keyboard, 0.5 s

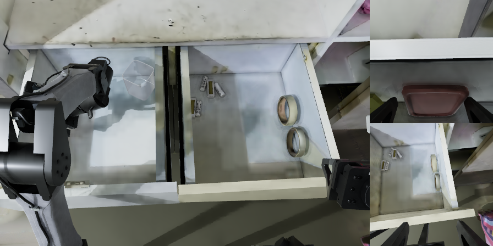R 290 436 123, 5 76 65, 100 -2 -6, 65. L -365 640 317, -89 46 -4, -4 1 100, 91. Camera 728, 2 91 42, 100 -2 0

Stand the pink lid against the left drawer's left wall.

L> d3 r3 s1
